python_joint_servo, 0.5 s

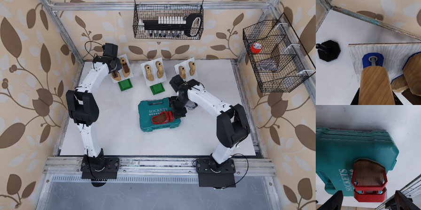R joints 32 101 78 -61 -16 109, 267 -85 120, -6 30 -95, -97 -24 -1, 74. L joints -10 120 109 -45 -19 -26, 540 274 184, 58 24 -78, 39 -92 1, 34. Camera -122 -27 947, 47 3 -88, 1 -100 -2
right.servo_j([0.552, 1.755, 1.357, -1.064, -0.284, 1.905])
right.gripper.move(0.074)
left.servo_j([-0.171, 2.090, 1.901, -0.779, -0.332, -0.461])
left.gripper.move(0.034)

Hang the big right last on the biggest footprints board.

left.servo_j([-0.169, 2.104, 1.886, -0.733, -0.345, -0.460])
left.gripper.move(0.000)
